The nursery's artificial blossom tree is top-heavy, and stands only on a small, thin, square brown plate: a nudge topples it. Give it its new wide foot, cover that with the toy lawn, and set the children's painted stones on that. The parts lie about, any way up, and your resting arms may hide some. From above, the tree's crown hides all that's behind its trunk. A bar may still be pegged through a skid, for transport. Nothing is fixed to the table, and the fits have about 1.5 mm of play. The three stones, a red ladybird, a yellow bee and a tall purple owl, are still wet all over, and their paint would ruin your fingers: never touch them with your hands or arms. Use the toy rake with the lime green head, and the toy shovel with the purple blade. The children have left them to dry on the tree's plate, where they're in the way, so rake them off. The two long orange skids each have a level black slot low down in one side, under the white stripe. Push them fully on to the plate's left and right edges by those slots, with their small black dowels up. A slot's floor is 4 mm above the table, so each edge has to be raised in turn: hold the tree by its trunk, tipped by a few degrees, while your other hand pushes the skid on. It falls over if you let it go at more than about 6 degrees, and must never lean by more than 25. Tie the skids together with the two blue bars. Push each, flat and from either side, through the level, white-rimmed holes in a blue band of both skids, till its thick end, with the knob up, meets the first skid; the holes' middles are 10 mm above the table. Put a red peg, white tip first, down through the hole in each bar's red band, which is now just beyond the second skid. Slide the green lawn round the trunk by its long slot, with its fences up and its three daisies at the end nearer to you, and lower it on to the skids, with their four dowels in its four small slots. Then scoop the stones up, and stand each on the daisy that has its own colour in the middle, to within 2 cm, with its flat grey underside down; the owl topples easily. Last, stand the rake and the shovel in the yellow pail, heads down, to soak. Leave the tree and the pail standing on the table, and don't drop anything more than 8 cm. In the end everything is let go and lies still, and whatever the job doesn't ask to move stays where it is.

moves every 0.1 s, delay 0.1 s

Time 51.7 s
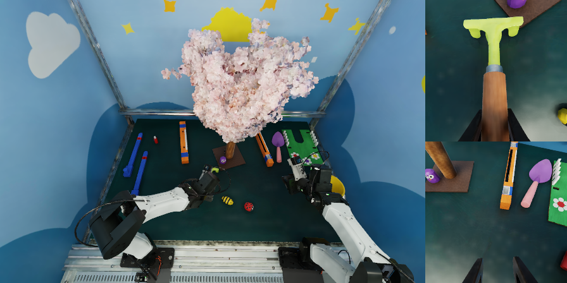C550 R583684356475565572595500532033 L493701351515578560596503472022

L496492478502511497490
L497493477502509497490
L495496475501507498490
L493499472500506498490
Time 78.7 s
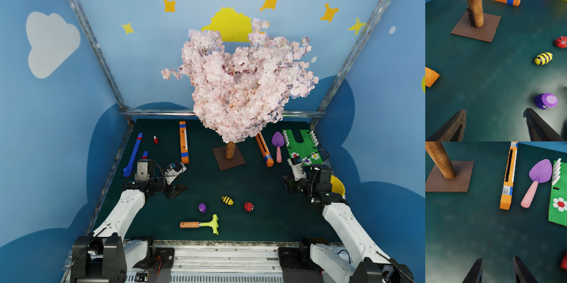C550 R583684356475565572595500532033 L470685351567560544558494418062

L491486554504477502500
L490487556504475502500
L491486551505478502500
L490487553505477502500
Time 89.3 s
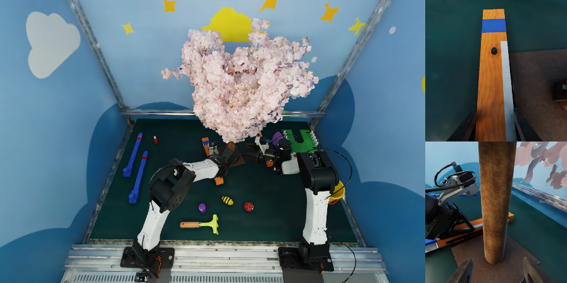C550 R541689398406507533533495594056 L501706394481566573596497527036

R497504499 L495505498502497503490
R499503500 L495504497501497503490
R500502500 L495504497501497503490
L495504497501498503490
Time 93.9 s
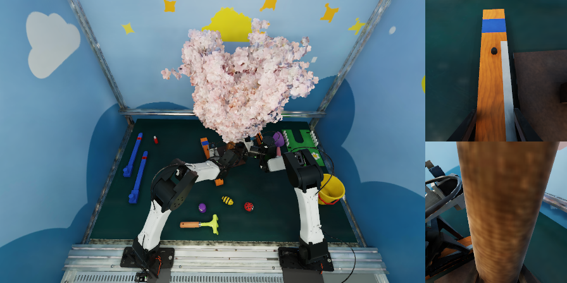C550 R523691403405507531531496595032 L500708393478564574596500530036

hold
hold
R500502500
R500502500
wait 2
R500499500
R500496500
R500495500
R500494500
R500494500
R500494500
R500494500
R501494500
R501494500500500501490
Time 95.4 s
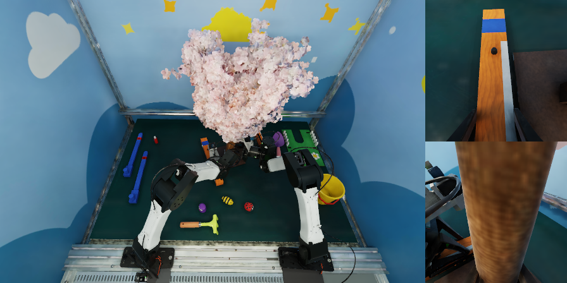C550 R523691403405506532531497595032 L500708393478564574596499529036

R501494500
R502493500500500502490
R502493500
R503493500499500503490
R503493500499499504490
R504492500499499505490
R504492500499499505490
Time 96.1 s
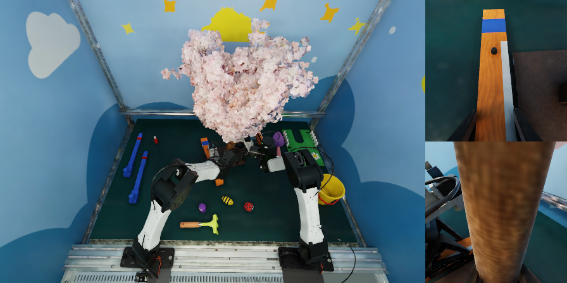C550 R523691403405506532532497595031 L501708393478564574596499529036

R505492501500499505490
R505491501500499506490
R506491501499499507490
R506490501499499507490
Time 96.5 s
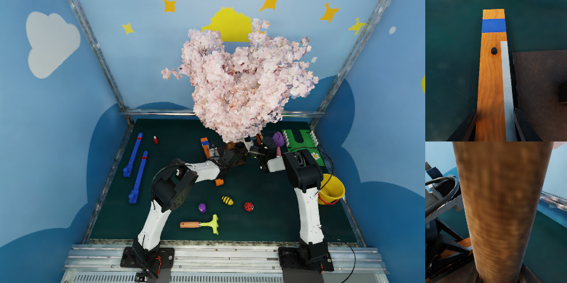C550 R523691403406506533532498595032 L501708393478564574596499529036

R506490501499498506490
R505491500500498506490
R505491500500498505490
R504491500500498505490
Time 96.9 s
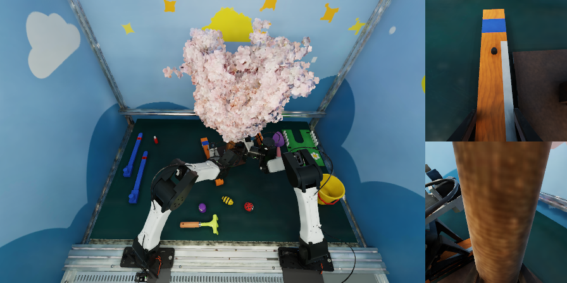C550 R523691403406504533533499594031 L501708393478564574596499529036

R505491500500498505490
R503491499500497504490
R503492500500498503490
R502493499501498502490
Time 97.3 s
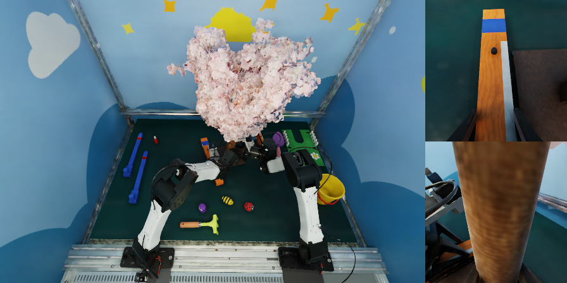C550 R524690404406502533533500594031 L501708393478564574596499529036

R501493499
R500494500
R499494500
R499494500
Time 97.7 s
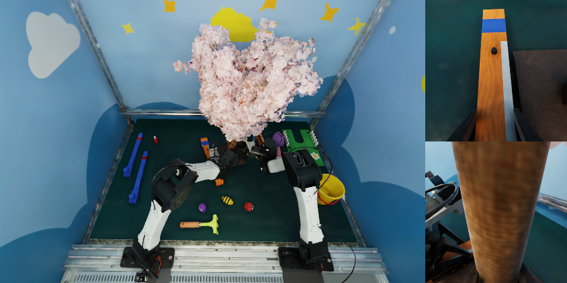C550 R525690403405501532532502595031 L501708393478564574596499529036

R498495500
R498496500
R498496500
R498496500
R499496500
R499496501
R500497501 L503501499500499501490
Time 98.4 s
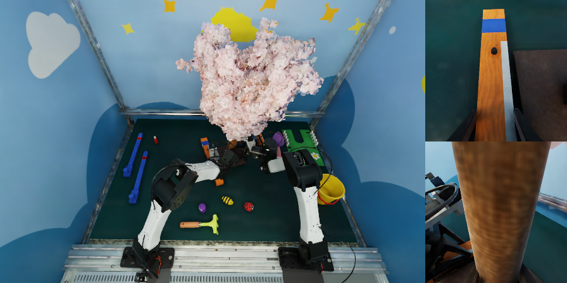C550 R525690404405501532532502595031 L501708393478564574596499529036

R501498501501500500490 L507500498
R501498501 L511500500
R501499501 L514500501
R501500501500501500490 L517500502
L518500502
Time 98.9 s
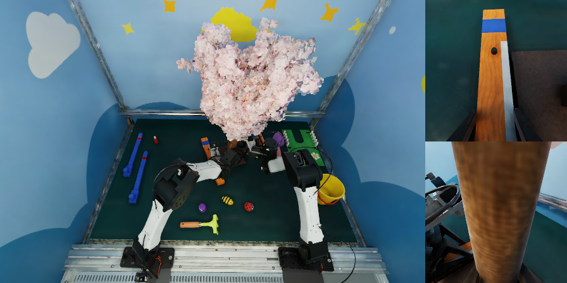C550 R525690404405501532532503595031 L502708394476564573595500531036

L515500501
L512500499
R500501500 L511500499
L512500499
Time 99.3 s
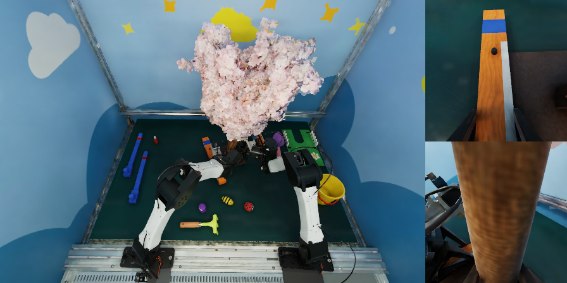C550 R525690404405501531532502595031 L503708395475563573595501531036

R500502500500501499490 L512500499
R500502501 L513500499
R500503500501501498490 L513500499
R499503500 L514501499
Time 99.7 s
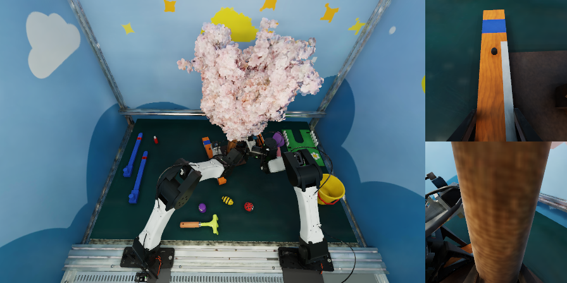C550 R525690404405501532532502595031 L503707395474563573595502531036

R499503500 L514501499
R499503500500501498490 L514501500
R498503500 L515500500
R498503500500501497490 L515500500
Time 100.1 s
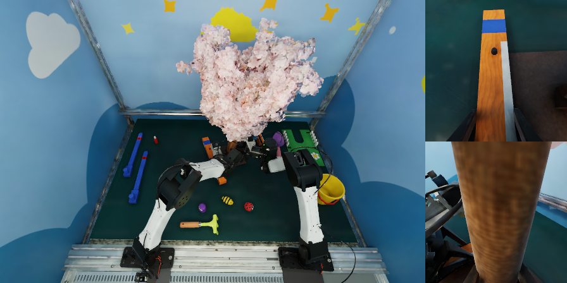C550 R525690403405502531531501595031 L504707395474563573595503532036

R498504499500501497490 L516500500501501497490
R498504499500501497490 L516501500501501497490
R498502500 L515501500501502497490
R499499500499501500490 L515501500501502497490
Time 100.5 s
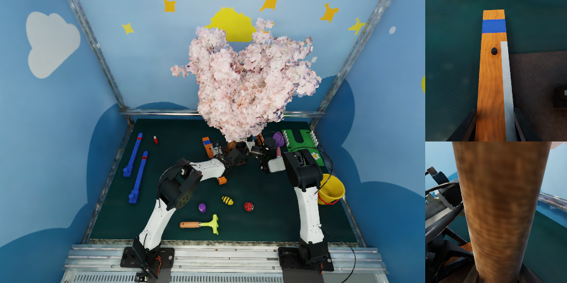C550 R525691403405503531531500595031 L504707395473563573595503532036

R499497500 L515501500501502496490
R500495500498501502490 L515501500501502496490
R500495500498501502490 L515501500501502496490
R500495500498501502490 L515501500501502496490
R500495500498501502490 L517501500501502496490
R499495500498501502490 L519501501501502496490
R499496500498501502490 L521501502501502496490
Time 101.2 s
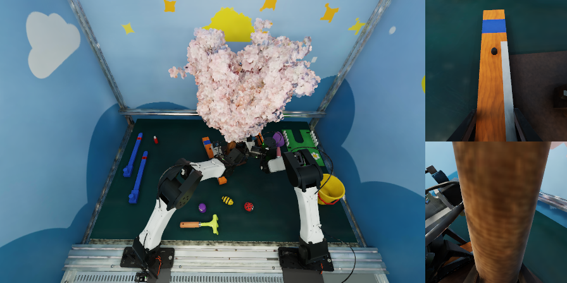C550 R524691403405504531531499595031 L504707395473563573595504532036

R500496500498501502490 L522500503501502496490
R500496500 L524501503502502495490
R499496499 L526501503502502494490
R499496499 L525501503503502492490
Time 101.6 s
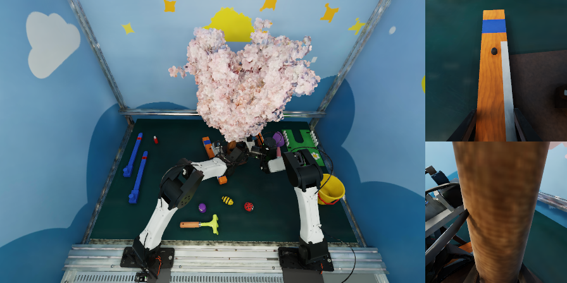C550 R525691404405503532532500595031 L504707395470563572594508532036

R499496499 L525501503503502492490
R498497499 L525501503503502491490
R498497499 L525501503503502491490
R498497499 L525501503503502490490
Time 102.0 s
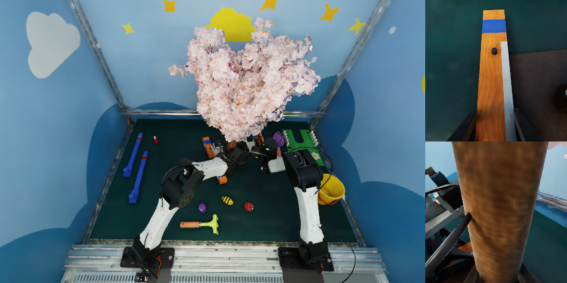C550 R525690404406503533533501594031 L504707395469563571594509532036

R498497499 L525501503503502490490
R498497499 L524501503503502490490
R498497499 L525501503503502490490
R498498499 L525501503503502490490
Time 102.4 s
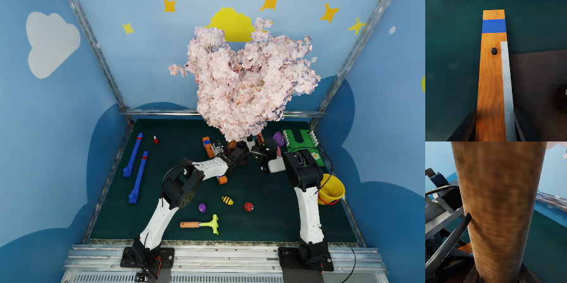C550 R525690404406503533533501594031 L504707395469563571594510532036

R498498499 L524501503503502490490
R498498499 L524501503504502490490
R499498499 L524501503504502490490
R499498499 L518502501504502490490
R499498499 L511502499503502490490
R499498499 L505502497503502490490
R499498499 L501502495502502491490
